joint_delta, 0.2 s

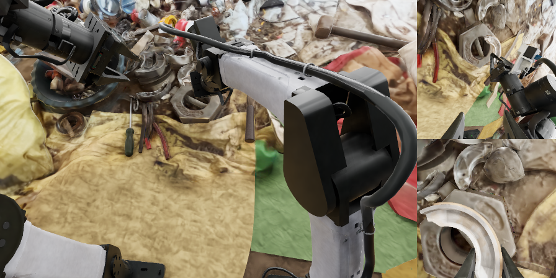R joints 30 124 100 -34 6 9, 481 51 103, 52 20 -83, 34 -94 -1, 26. L joints 11 95 102 -76 32 -38, 368 191 277, 40 -45 -80, 55 -59 60, 41. Camera 50 -8 570, 49 8 -87, 8 -100 -4

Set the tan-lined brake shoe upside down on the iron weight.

R499512514498504498474 L503489484502489507501
